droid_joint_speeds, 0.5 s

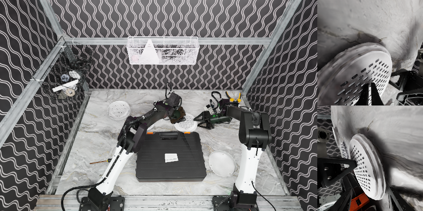R joints -3 128 86 -38 -57 12, 440 -192 35, 14 83 -54, -11 -52 -84, 59. L joints -36 147 125 -33 25 -58, 464 -111 36, 18 -63 -75, 19 -73 66, 7. Camera -123 48 879, 64 0 -77, 0 -100 0

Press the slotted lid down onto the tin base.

[-0.03, 0.00, 0.03, -0.07, 0.00, -0.05, 0.37, 0.00, 0.01, 0.02, 0.00, 0.00, 0.00, 0.93]
